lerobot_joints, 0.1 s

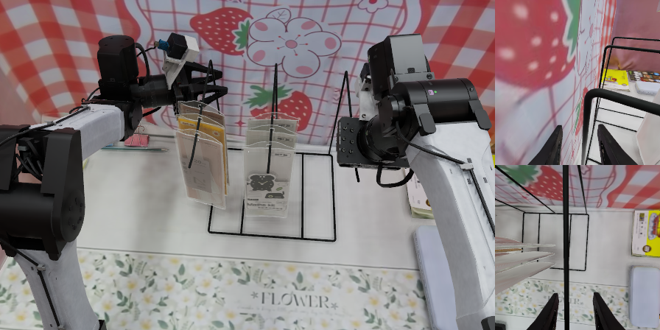R joints 9 81 88 -72 -3 8, 312 -172 253, 40 11 -91, 5 -99 -10, 39. L joints -1 113 75 22 68 18, 482 63 221, 34 -93 -11, -94 -34 -5, 39. Camera -87 -29 803, 56 4 -83, 7 -100 0
{"right_j1.pos": 9.0, "right_j2.pos": 81.1, "right_j3.pos": 87.9, "right_j4.pos": -72.1, "right_j5.pos": -2.7, "right_j6.pos": 8.0, "right_grip.pos": 42, "left_j1.pos": -1.2, "left_j2.pos": 113.3, "left_j3.pos": 74.6, "left_j4.pos": 22.2, "left_j5.pos": 67.9, "left_j6.pos": 17.7, "left_grip.pos": 41}

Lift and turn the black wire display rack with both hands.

{"right_j1.pos": 9.3, "right_j2.pos": 81.0, "right_j3.pos": 89.3, "right_j4.pos": -72.8, "right_j5.pos": -1.7, "right_j6.pos": 8.3, "right_grip.pos": 43, "left_j1.pos": -0.5, "left_j2.pos": 113.4, "left_j3.pos": 73.8, "left_j4.pos": 16.9, "left_j5.pos": 69.1, "left_j6.pos": 21.9, "left_grip.pos": 42}
